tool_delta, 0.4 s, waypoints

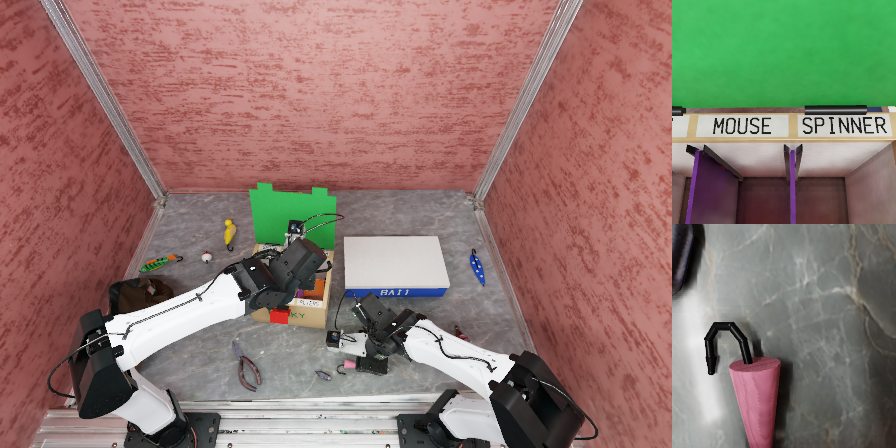R 69 853 267, -32 95 4, 13 0 99, 43. L -83 681 435, 8 67 74, 99 1 -12, 26. Camera 892, 1 77 63, 100 -1 0

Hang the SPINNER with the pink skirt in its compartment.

R495496518501501498499 L500500500500500500501
